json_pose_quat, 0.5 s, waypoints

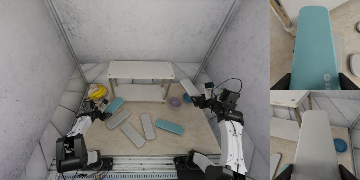R 311 -338 337, 84 20 -50, 22 -98 -2, 75. L 329 272 125, 58 -45 -68, -61 -80 2, 75. Camera -126 64 900, 66 -1 -75, 0 -100 1
{"right": {"position": [0.311, -0.338, 0.337], "rotation": [0.062, -0.861, -0.091, -0.496], "gripper": 0.075}, "left": {"position": [0.329, 0.272, 0.125], "rotation": [0.136, 0.870, -0.289, 0.376], "gripper": 0.075}}

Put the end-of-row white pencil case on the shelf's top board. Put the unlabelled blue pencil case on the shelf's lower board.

{"right": {"position": [0.384, -0.243, 0.413], "rotation": [0.036, -0.843, -0.058, -0.534], "gripper": 0.033}, "left": {"position": [0.399, 0.205, 0.136], "rotation": [0.089, 0.887, -0.178, 0.416], "gripper": 0.034}}
